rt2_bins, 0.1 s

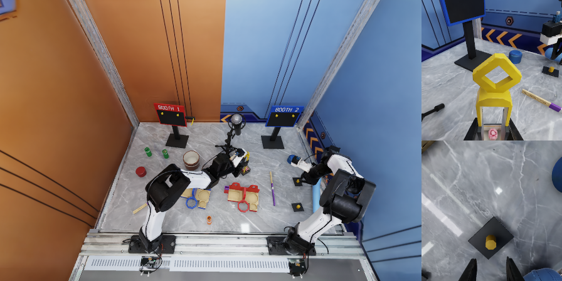R 300 -433 59, 17 17 -97, 73 -68 1, 30. L 361 -124 126, 52 -82 -25, -85 -53 0, 26. Camera -122 41 892, 63 1 -78, 1 -100 -1

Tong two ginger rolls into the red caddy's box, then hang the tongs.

0 128 128 128 128 128 128 172 128 128 133 128 128 128 191
